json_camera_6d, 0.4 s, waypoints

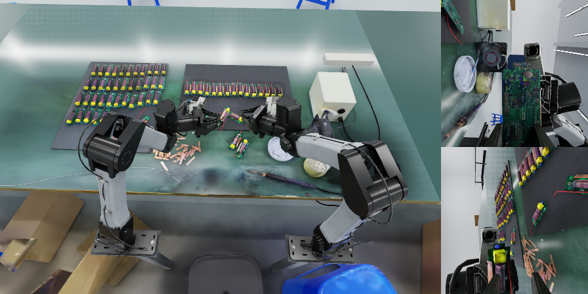R 81 -109 852, -71 -34 62, 35 58 73, 30. L -3 -94 847, 99 -12 8, 0 -53 -85, 27. Camera 836, 0 -52 -86
{"right": {"position": [0.081, -0.109, 0.852], "rotation": [0.607, -0.738, 0.296, 0.355, 0.585, 0.730], "gripper": 0.030}, "left": {"position": [-0.003, -0.094, 0.847], "rotation": [-0.141, -0.839, 0.525, 0.003, -0.531, -0.847], "gripper": 0.027}}

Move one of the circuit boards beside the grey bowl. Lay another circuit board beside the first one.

{"right": {"position": [0.078, -0.106, 0.848], "rotation": [0.600, -0.694, 0.398, 0.059, 0.534, 0.843], "gripper": 0.030}, "left": {"position": [0.008, -0.101, 0.845], "rotation": [-0.135, -0.848, 0.513, -0.005, -0.517, -0.856], "gripper": 0.016}}
